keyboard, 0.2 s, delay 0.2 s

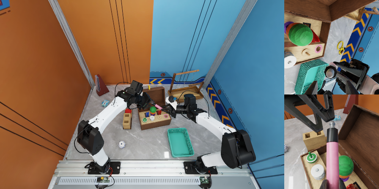R 141 683 452, -89 34 29, 32 3 95, 16. L 57 636 463, 70 67 25, 58 -74 35, 39. Camera 879, -1 76 65, 100 1 0

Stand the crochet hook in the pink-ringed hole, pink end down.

R> x16
